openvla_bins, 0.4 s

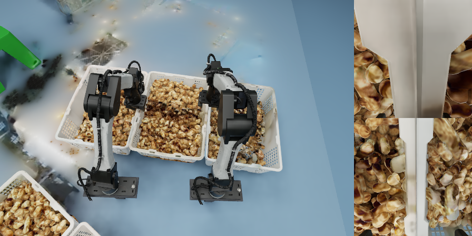R 153 -52 976, -1 42 91, 99 15 -6, 70. L -198 -48 1083, 7 46 89, 98 11 -13, 47. Camera 1075, 2 -49 -87

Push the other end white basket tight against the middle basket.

128 128 128 128 128 128 189 128 102 86 130 128 128 190
